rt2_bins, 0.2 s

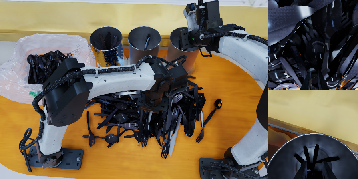R 464 -154 149, 66 23 -71, 32 -95 -1, 24. L 193 -34 38, 0 1 -100, -18 -98 -1, 11. Camera -97 -1 711, 48 5 -87, 7 -100 -2

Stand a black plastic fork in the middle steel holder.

0 119 130 143 125 130 133 186 129 130 141 127 124 128 255
